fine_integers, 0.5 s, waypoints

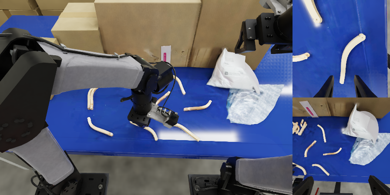R 273 -271 311, 46 3 -89, 1 -100 -3, 92. L 206 19 51, 1 -2 -100, -94 33 -2, 36. Camera -75 3 562, 60 1 -80, 1 -100 -1
27265,-27055,31051,-30248,-8,-7426,9200,20556,1944,5126,-18169,25619,-330,3627

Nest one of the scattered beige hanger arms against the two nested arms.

27264,-27053,31052,-30247,-8,-7426,9200,20388,1015,1605,-16659,26586,134,3574
